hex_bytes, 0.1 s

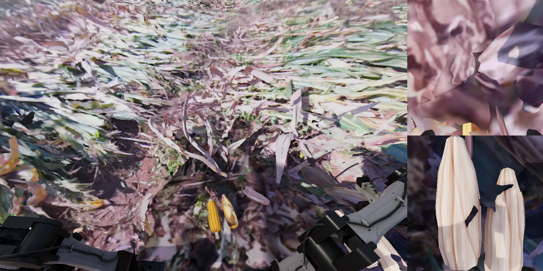R 525 615 223, 23 97 2, 97 -23 -4, 68. L -539 904 163, 14 97 17, 92 -6 -40, 68. Camera 1023, -1 71 71, 100 1 0

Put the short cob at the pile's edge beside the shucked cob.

8008008008008008004477BD8048007FC8017C6412
